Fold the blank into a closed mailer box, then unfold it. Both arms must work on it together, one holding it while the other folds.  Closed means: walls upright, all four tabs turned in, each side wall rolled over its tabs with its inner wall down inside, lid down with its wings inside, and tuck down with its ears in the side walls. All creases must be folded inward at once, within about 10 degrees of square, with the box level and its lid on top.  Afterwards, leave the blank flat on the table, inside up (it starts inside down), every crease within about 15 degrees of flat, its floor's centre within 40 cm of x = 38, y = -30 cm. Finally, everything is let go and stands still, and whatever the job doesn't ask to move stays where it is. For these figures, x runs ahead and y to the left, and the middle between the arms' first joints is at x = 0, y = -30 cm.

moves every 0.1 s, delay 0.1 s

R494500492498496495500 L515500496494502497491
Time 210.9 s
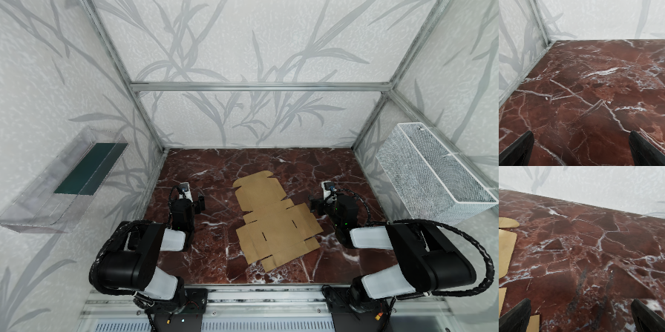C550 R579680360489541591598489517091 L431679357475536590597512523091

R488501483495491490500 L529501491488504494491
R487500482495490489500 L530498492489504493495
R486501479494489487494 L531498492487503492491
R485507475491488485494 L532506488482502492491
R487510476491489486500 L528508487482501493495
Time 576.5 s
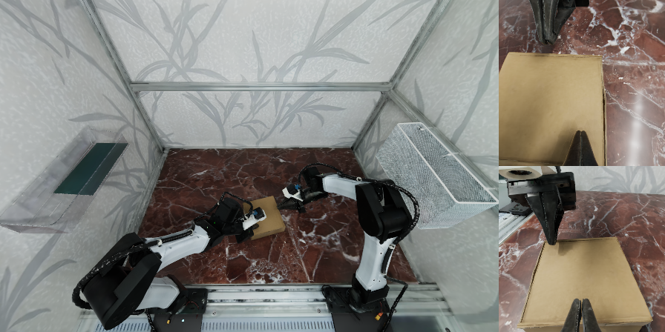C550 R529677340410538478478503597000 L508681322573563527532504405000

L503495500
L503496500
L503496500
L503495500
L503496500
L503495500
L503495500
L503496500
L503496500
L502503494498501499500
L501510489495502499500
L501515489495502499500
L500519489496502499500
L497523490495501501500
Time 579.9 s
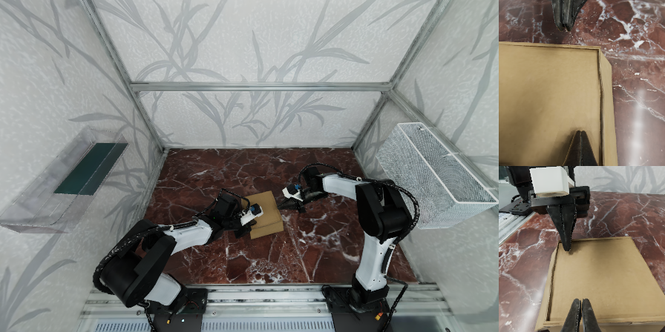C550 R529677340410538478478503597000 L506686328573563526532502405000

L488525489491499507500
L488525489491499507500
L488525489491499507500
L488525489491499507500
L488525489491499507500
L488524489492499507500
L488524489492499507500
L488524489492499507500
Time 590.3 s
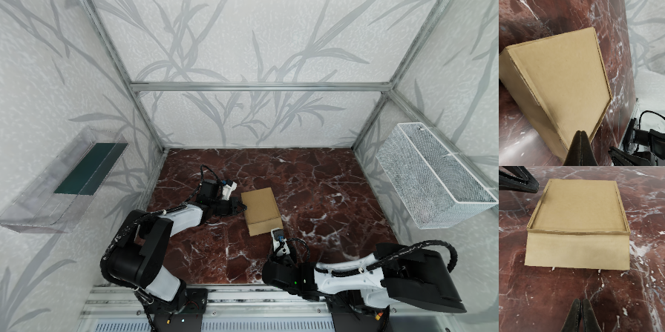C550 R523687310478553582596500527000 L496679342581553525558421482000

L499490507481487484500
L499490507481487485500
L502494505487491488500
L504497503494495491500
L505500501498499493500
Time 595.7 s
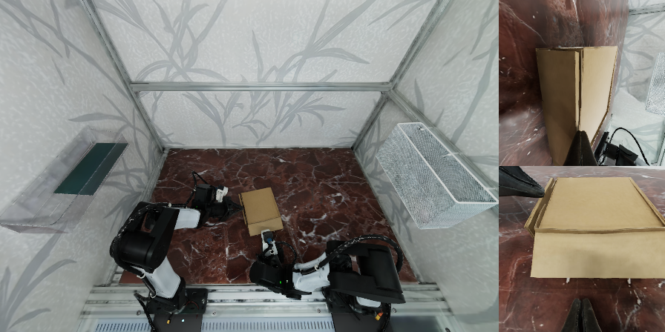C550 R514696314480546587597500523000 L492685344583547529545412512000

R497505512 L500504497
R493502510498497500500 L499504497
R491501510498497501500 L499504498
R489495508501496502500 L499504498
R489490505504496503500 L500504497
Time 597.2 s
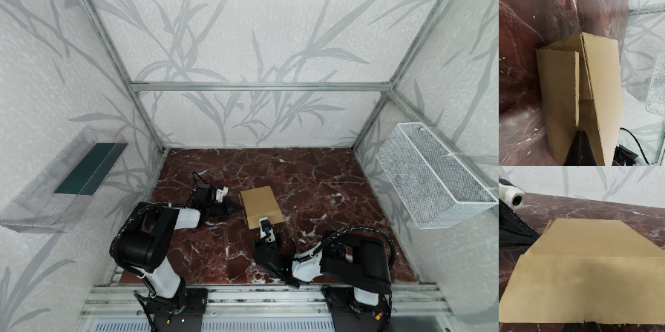C550 R513685327480530593597496522000 L492685344583547529545412512000

R489460517504498505500 L499504498
R487464517503497504500 L499504497
R487466518502496503500 L500504497
R487467518501495503500 L500504497
R486469519501495502500 L500504497
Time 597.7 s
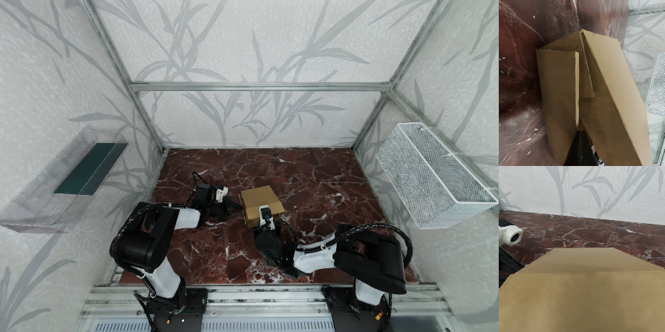C550 R512673335482524595598497519000 L492685344583547529545412512000

R485470520501495502500 L499504498
R484472521501494502500 L499504498
R485473521501494502500 L499504498
R487479513501494502500 L499504497
R488483506500494503500 L500504497
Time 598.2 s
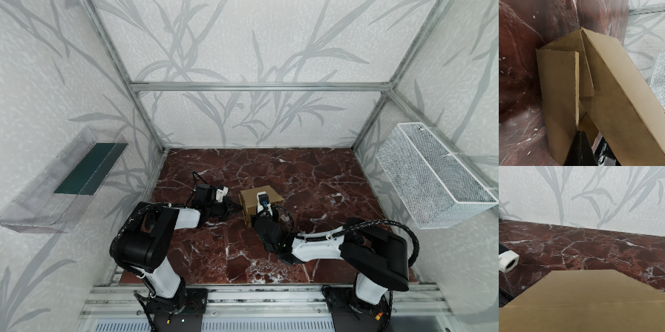C550 R510666345483522596598497518000 L492685344583547529545412512000

R489488500500494503500 L500504497
R490489499500495503500 L499504497
R491488499500495503500 L499504498
R491488499500495503500 L499504498
R491488499500496504500 L500504497
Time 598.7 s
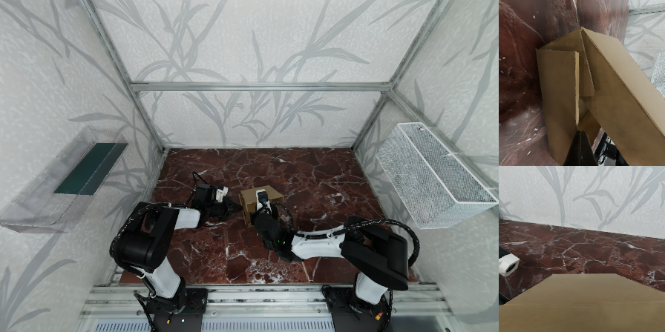C550 R509665345482523596598496520000 L492685344583547529545412512000

R491487499500496504500 L500504497
R491487499501496504500 L499504497
R492487499501496504500 L499504498
R492487499501496504500 L499504498
R492487499501496504500 L500504497
R492488499501496505500 L500504497
R492488499501496505500 L500504497
R492487499501496505500 L499504498
R492487499501496505500 L499504498
R492487499501496505500 L499504498
R492487499501496505500 L499504497
R492487499501496505500 L500504497
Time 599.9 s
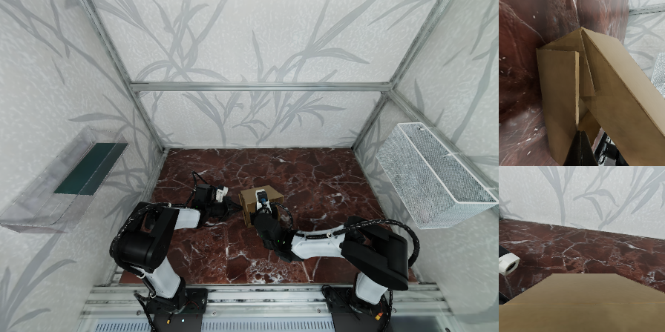C550 R509665345481523595598495520000 L492685344583547529545412512000

R493487499501497505500 L500504497
R494489499501497504500 L499504498
R495492500501498503500 L499504498
R496494500 L499504498
R497494500 L500504497
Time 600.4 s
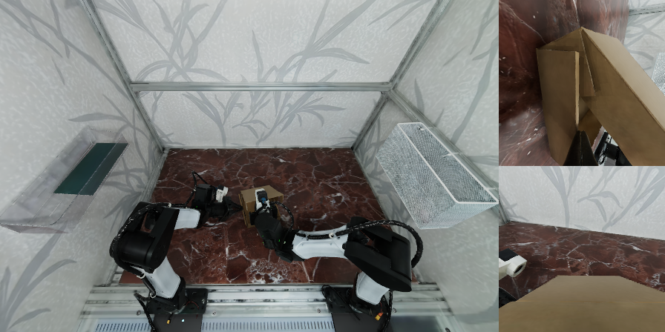C550 R508664345478523595597498523000 L492685344583547529545412512000

R497494500 L500504497
R498494500 L500504497
R497490510 L499504498
R496486520 L499504498
R495482529 L499504498
R495485531 L500504497
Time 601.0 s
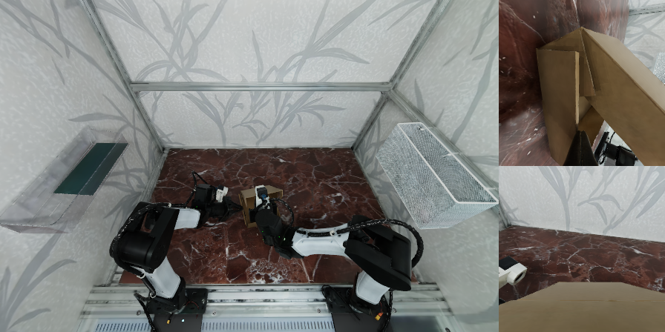C550 R507660349478521595597500523000 L492685344583547529545412512000

R494495532 L500504497
R493503533497498496500 L499504498
R492511535496498495500 L499504498
R492515535496498494500 L499504498
R491519534495498494500 L500504497
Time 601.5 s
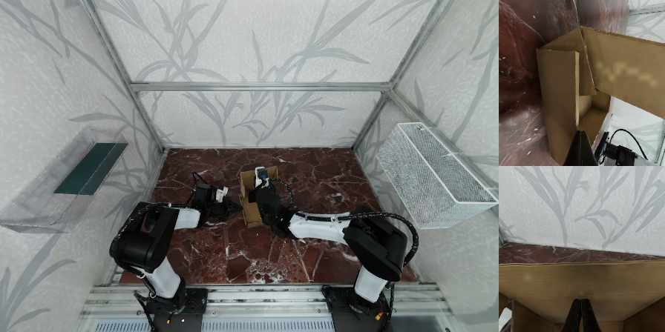C550 R506652364479518596598503521000 L492685344583547529545412512000

R491522533494497494500 L500504497
R491524532493497495500 L500504497
R492526532493497495500 L499504498
R491529530492498495500 L499504498
R490533529492498494500 L499504498
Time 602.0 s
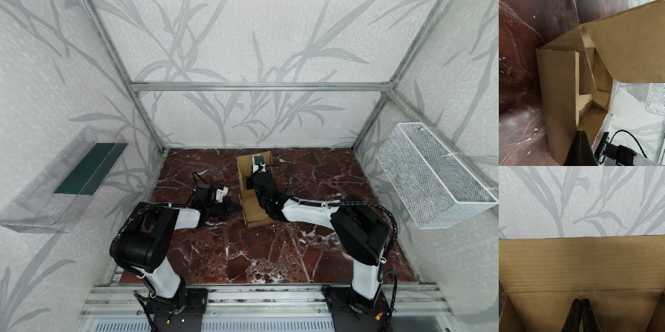C550 R504653378478520595598503522000 L492685344583547529545412512000

R490535527491498494500 L500504497
R490536526491498495500 L500504497
R491542525489498494500 L499504498
R491546525487498495500 L499504498
R492551525486498494500 L499504498
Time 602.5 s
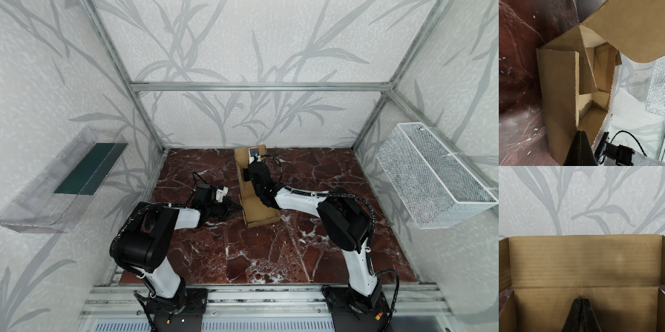C550 R501658389478525594598501522000 L492685344583547529545412512000

R493554524485498495500 L500504497
R494561519481499494500 L500504497
R495567514478499494500 L500504497
R497563507479499494500 L499504498
R499566501478499493500 L499504498
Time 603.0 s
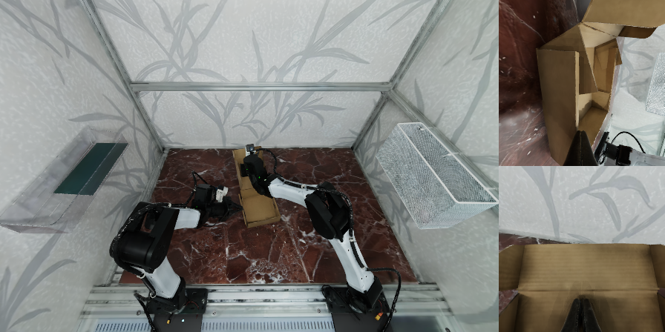C550 R498670401479540589597501523000 L492685344583547529545412512000

R501566497478499493500 L499504498
R501564496479499493500 L499504498
R502555493482500494500 L500504497
R503550492484500495500 L500504497
R503545491486500495500 L500504497
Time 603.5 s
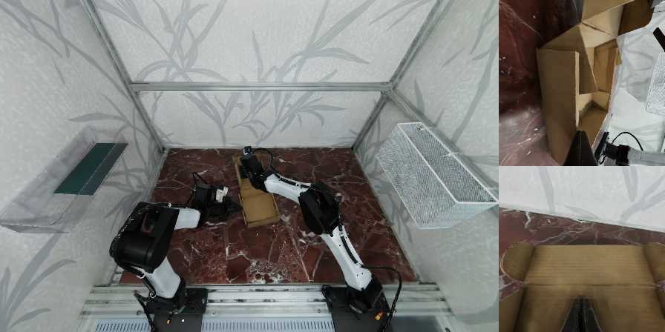C550 R497683403480555581597501523000 L492685344583547529545412512000

R503539493488500496500 L499504498
R504539493489500496500 L499504498
R504539493489500496500 L499504498
R504539493489500496500 L500504497
R504537493490501496500 L500504497
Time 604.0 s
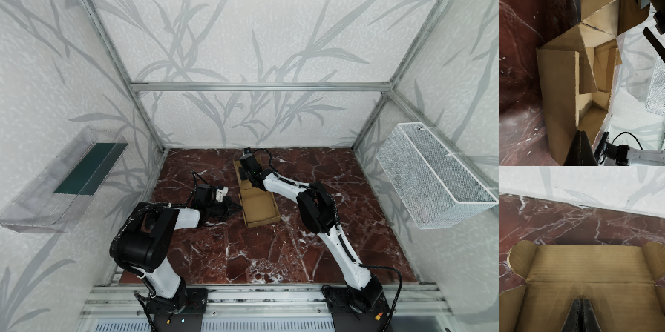C550 R497688403481562576597501524000 L492685344583547529545412512000

R504536492491501497500 L499504498
R504535492492501497500 L499504498
R504534492492500497500 L499504498
R505535492492500496500 L500504497
R505533492493500496500 L500504497
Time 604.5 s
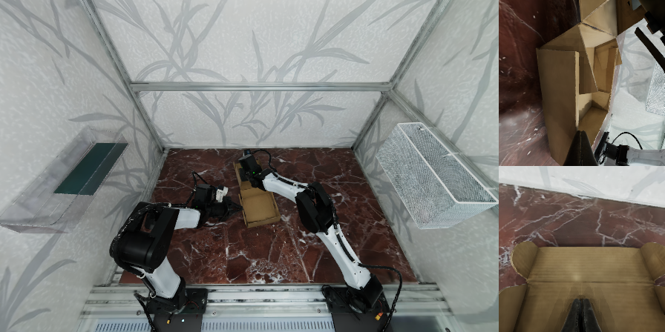C550 R497690402481564574597501524000 L492685344583547529545412512000

R504531493493500497500 L500504497
R504529493494500497500 L499504498
R504528493494500497500 L499504498
R504529493494501497500 L499504498
R504528493494501497500 L500504497
R504528493494500497500 L500504497
R504528493494500497500 L499504498
R504528494494500497500 L499504498
R504529493494501496500 L499504498
R504528493494501496500 L500504497
R504528494495501496500 L500504497
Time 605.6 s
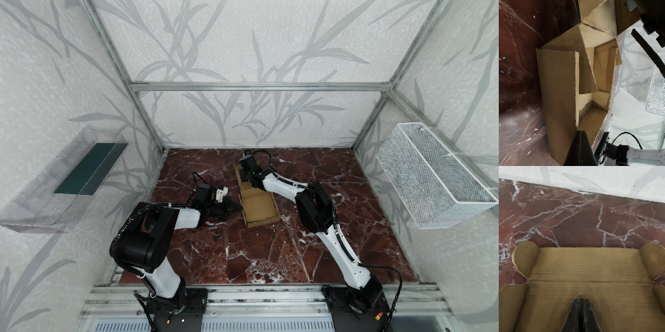C550 R497692402481566573597501524000 L492685344583547529545412512000

R504527494495501497500 L500504497
R504527494495501497500 L499504498
R504527494495501497500 L499504498
R504527494495501497500 L499504498
R504527494495501497500 L500504497
R504525494495500497500 L500504497
R503520495496500497500 L500504498
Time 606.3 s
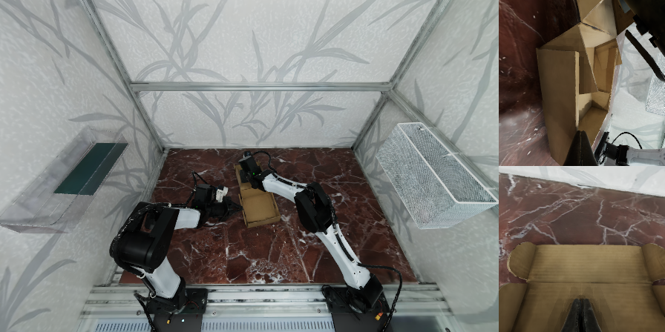C550 R497694402482566572597501524000 L492685344583547529545412512000

R503517494496500497500 L499504498
R503517494496500497500 L499504498
R503517494496500497500 L499504498
R503517494496500497500 L500504498
R503517494496500497500 L500504497
R503516494496500497500 L500504498
R501502497498500499500 L499504498
R499488499500500500500 L499504498
R500477492497500499500 L499504498
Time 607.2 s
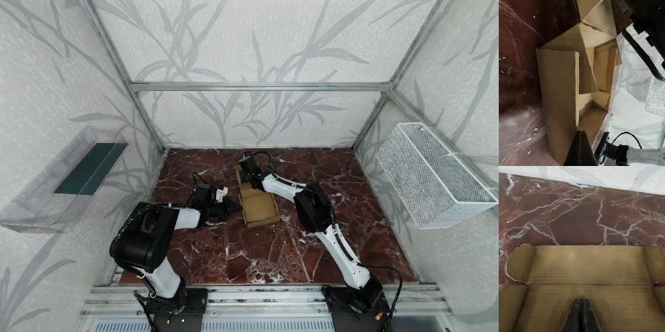C550 R497694402482566573597501523000 L492685344583547529545412512000

R501466486495500498500 L500504497
R503456481494500498500 L500504497
R504446477493500498500 L499504498
R503447467495499499500 L499504498
R501451459498499501500 L499504498
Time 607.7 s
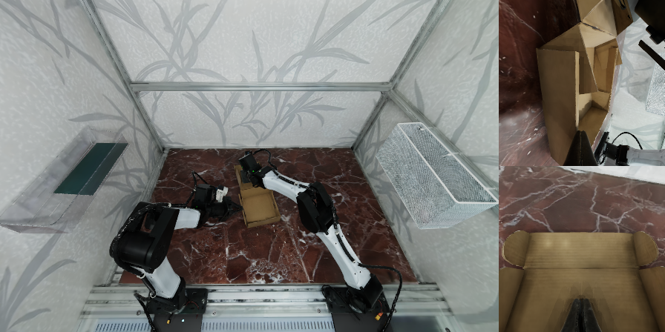C550 R500692397487574566598498522000 L492685344583547529545412512000

R500459461 L500504497
R501466460501499503500 L500504497
R502470462501500503500 L500504497
R503471468502501503500 L499504498
R501467468503501504500 L499504498
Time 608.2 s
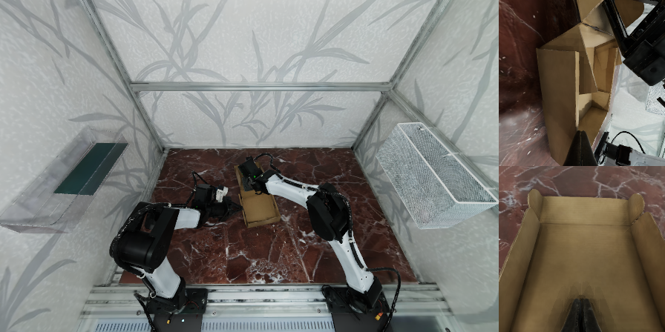C550 R502688380488579560597497524000 L492685344583547529545412512000

R502470463503501504500 L499504498
R503472466503501503500 L499504498
R501482473502500503500 L500504498
R500491483502501503500 L500504498
R501496488502501503500 L500504498
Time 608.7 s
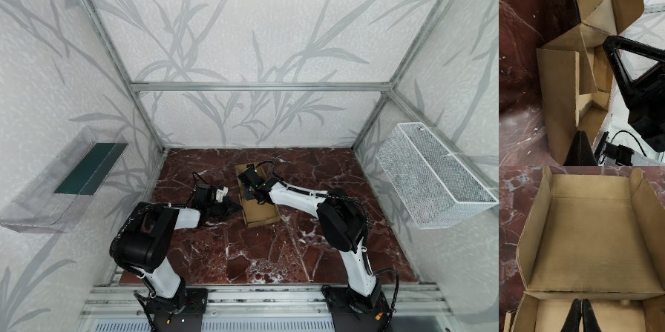C550 R504686367488581558597498524000 L492685344583547529545412512000

R499495490502501503500 L499504498
R494492502504501504500 L499504498
R490492513505500505500 L499504498
R490493518505500505500 L500504498
R490495520504500504500 L500504498
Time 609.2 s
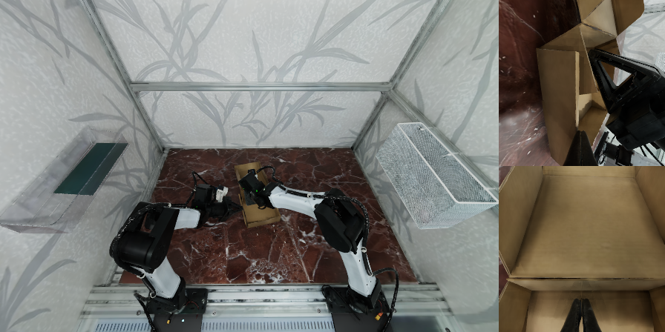C550 R504691365489582556597498523000 L492685344583547529545412512000

R492495518504500503500 L499504498
R492492518504499503500 L499504498
R493496520504499503500 L499504498
R493500523504499503500 L500504498
R494505522504500503500 L500504497
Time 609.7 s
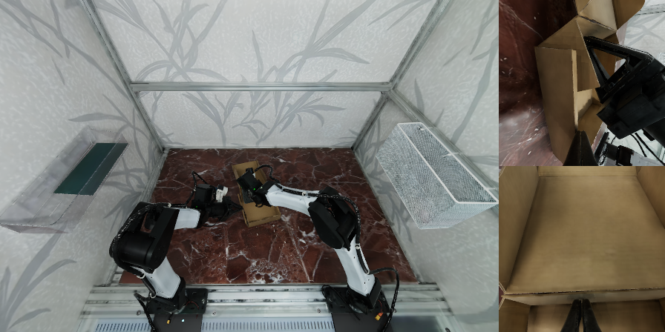C550 R502693369488582556597498523000 L492685344583547529546412512000

R496508519504500503500 L500504497
R498506515503500502500 L501504497
R499505510 L501503497
R499503507501499501500 L502500499
R499503503 L505492505504501497500
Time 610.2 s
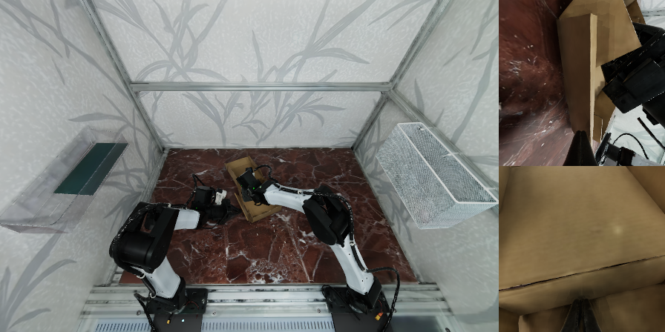C550 R501697373488581558598499522000 L490689341581552527549415519000

R500506502 L506488509506502496500
R500509500499498500500 L507487510507502496500
R501511499498498499500 L507486510507502496500
R502511498498498499500 L507485510507502496500
R502511498498498499500 L507485510507502496500
